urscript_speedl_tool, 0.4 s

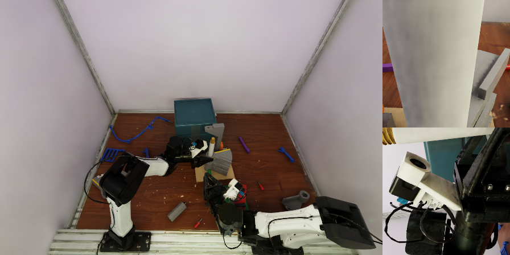R 64 666 302, -30 7 95, -9 99 -10, 21. L 88 739 445, 97 19 15, 15 0 -99, 42. Camera 874, 0 77 64, 100 0 0

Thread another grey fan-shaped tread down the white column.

speedl(in_tool([0.000, 0.000, 0.000, 0.00, 0.00, 0.00]), a=5) # right
rq_move(203) # right
speedl(in_tool([-0.018, -0.004, 0.004, 0.00, 0.05, 0.02]), a=5) # left
rq_move(255) # left
